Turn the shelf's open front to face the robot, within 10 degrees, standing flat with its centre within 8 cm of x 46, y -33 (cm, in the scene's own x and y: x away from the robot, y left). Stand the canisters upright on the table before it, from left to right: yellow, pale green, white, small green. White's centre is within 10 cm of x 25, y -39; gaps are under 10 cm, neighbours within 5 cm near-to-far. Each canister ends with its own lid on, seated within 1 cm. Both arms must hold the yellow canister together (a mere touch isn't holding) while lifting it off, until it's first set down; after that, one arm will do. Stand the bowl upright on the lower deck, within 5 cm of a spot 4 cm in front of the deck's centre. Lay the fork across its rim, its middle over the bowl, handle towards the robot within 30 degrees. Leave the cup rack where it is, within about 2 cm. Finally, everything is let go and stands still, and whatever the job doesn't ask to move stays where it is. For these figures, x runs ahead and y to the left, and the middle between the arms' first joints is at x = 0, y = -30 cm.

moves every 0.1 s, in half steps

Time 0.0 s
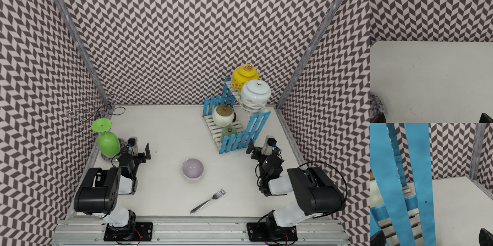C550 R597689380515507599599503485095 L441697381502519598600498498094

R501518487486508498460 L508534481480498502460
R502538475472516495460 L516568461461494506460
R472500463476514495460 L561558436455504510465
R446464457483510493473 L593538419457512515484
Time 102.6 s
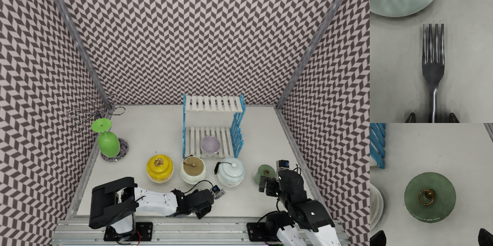C550 R596689329514570570599496485094 L528719314551580532552501414033

L501500498500502500494
L501500498500502500488
L501500498500502500488
L501500498500502500488
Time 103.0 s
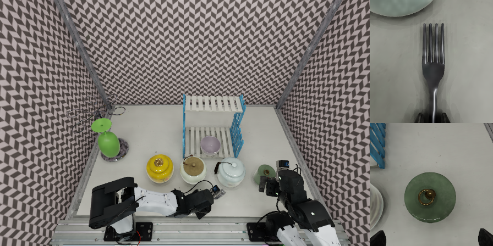C550 R596689329514570570599496485094 L528719314551580532552501414019

L501500498500502500489
L501500498500502500491
L501500498500502500493
L501500498498502499494
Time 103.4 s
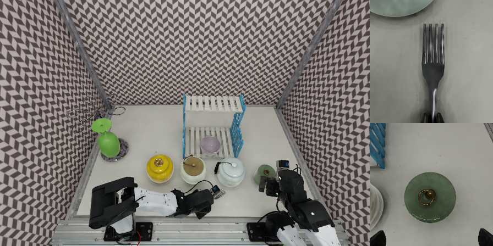C550 R596689329514570570599496485094 L528719314551580532552501414009

L501500498500502500495
L488498497498500506495
L474494496497498512504
L467470491497496514500
L463444485497494514500
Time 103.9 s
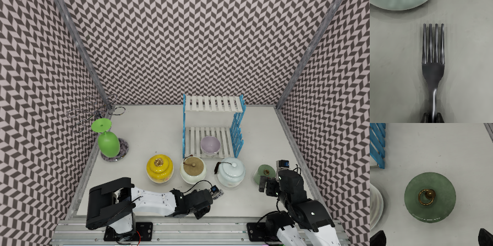C550 R596689329514570570599496485094 L526719313549581531552502415009

L455412477501488509500
L453388472504482502500
L459374501509454495500
L466372540509426493500
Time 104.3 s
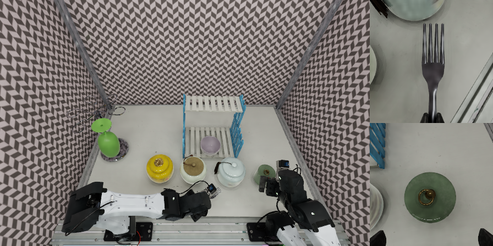C550 R596689329514570570599496485094 L521701310547580537560502420009

L488394582511410494500
L500418606510404496500
L504450618507410503500
L504462629506416507500
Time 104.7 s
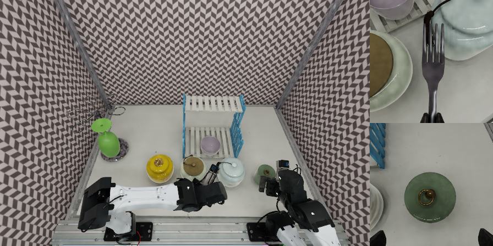C550 R596689329514570570599496485094 L526689324530577556588501452009

L507464630504432506500
L513464628501444507500
L513472628497458507500
L513480628494468509500
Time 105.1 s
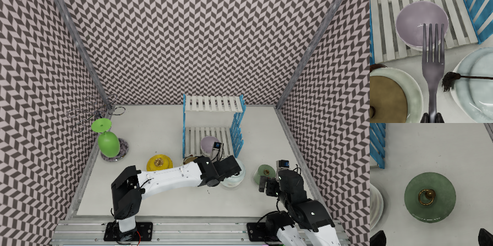C550 R596689329514570570599496485094 L532684346513577562598501479009

L514490629495474507500
L522496626494480504500
L524526616495488502500
L521552608496494500500
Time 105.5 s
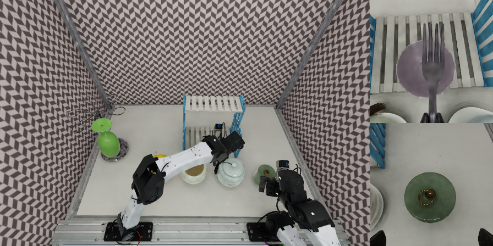C550 R596689329514570570599496485094 L537684366507577563600499491009

L507570589494498504500
L507566583
L507548563
L506534548503502497500
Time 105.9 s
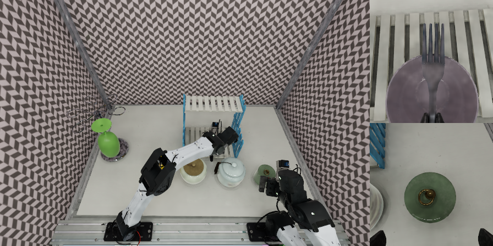C550 R596689329514570570599496485094 L536697380503580560600502494009

L506520528
L503526514500500500500
L496528505
L494522504496500505500
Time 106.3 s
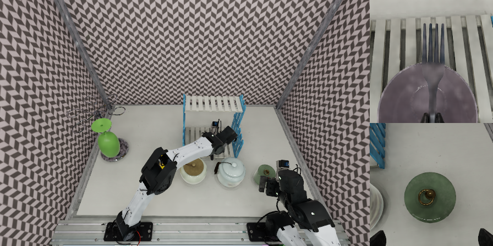C550 R596689329514570570599496485094 L537699382504578562600500493009

L492518503
L492516503
L492516503
L492516503
L494516504
L494516504
L494514504
L495510502
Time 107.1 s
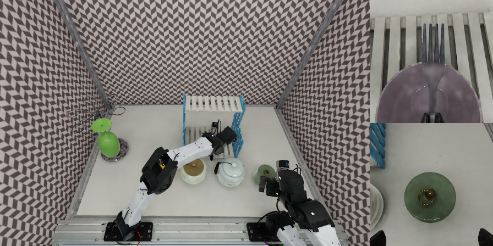C550 R596689329514570570599496485094 L536700382504579561600501493009

L495506502
L496506500
L497504501
L497506501
L497506501
L497504501
L497506501
L497504501
L497506501
L497506501
L497504501
L498502499499500502524
L500500500500500500524
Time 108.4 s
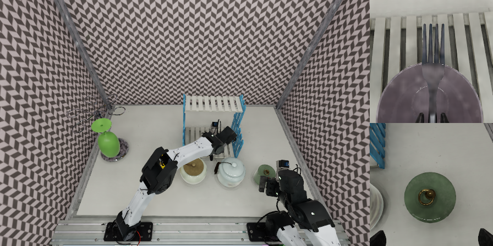C550 R596689329514570570599496485094 L536700382504579561600501493018

L500500500500500500515
hold
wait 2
L493486486498498504500
L485470472496498505500
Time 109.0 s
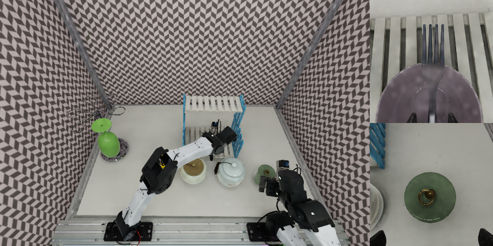C550 R596689329514570570599496485094 L536701382503579561600501493032

L489434457498498504500
L495396448501500498500
L511370453508502490500
L516360461513502484500
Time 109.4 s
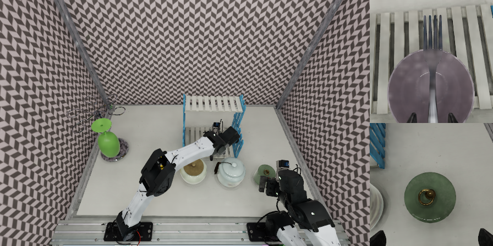C550 R596689329514570570599496485094 L537693376503581559600502491032

L500406478511498489500
L484458491504494500500
L480482496501494503500
L484486496501494503500
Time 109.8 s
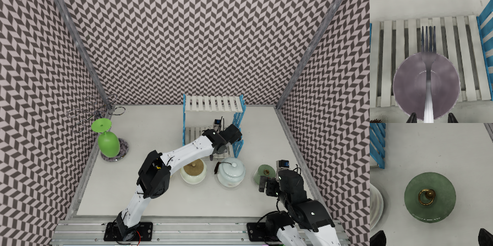C550 R596689329514570570599496485094 L537687374506579560600500491032

L491484496
L491484496
L493482497
L493482497
L493482497
L494482498
L494482498
L494482498
L494482498
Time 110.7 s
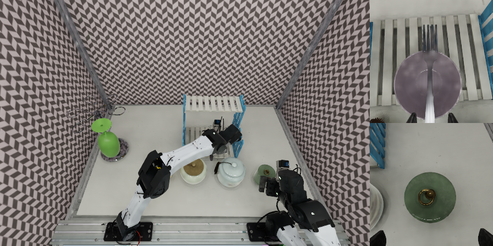C550 R596689329514570570599496485094 L536687374505580560600500492032

L494482498
L494482500
L496482500
L496482500
L496482500
L496482500
L496482498
L496482498
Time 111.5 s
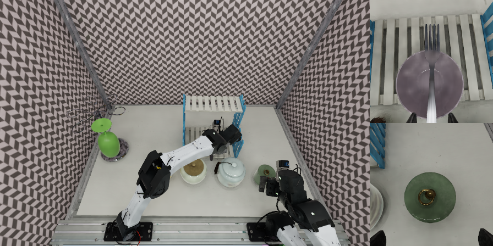C550 R596689329514570570599496485094 L536688374504580560600501493032

L497482501
L497482501
L497482501
L498482499
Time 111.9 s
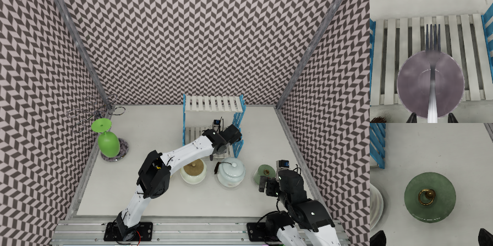C550 R596689329514570570599496485094 L536688374503580560600501493032

L500482500
L500482500
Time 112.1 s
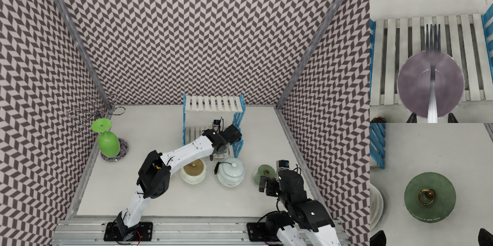C550 R596689329514570570599496485094 L536688374503580560600501493032

done
